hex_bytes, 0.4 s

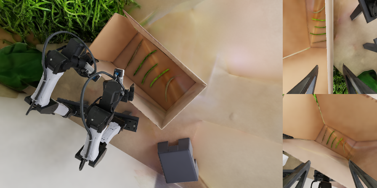R -246 874 -48, 9 88 46, 98 1 -21, 92. L -424 958 40, 24 97 -9, -66 9 -75, 57. Camera 1367, -18 98 -11, 98 18 0

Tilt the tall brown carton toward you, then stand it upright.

8008008008008008000007FB80786E77B7F77F762B
